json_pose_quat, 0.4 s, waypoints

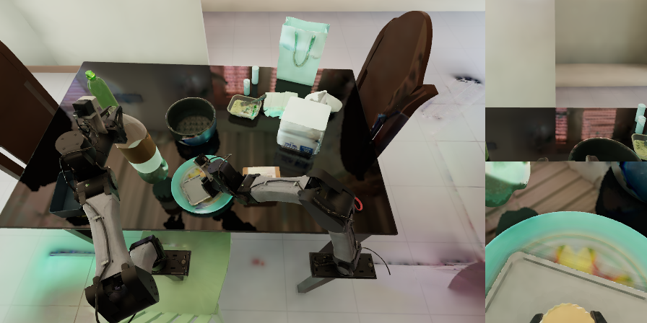R 279 165 96, 51 64 -57, 78 -62 0, 30. L 326 381 393, 100 -7 4, -7 -100 3, 25. Camera -162 10 923, 52 2 -85, 2 -100 -1
{"right": {"position": [0.279, 0.165, 0.096], "rotation": [0.202, -0.799, -0.386, -0.415], "gripper": 0.030}, "left": {"position": [0.326, 0.381, 0.393], "rotation": [0.035, 0.692, -0.012, 0.721], "gripper": 0.025}}

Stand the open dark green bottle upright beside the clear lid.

{"right": {"position": [0.295, 0.179, 0.058], "rotation": [0.214, -0.782, -0.355, -0.466], "gripper": 0.025}, "left": {"position": [0.326, 0.381, 0.359], "rotation": [0.031, 0.671, -0.026, 0.741], "gripper": 0.000}}
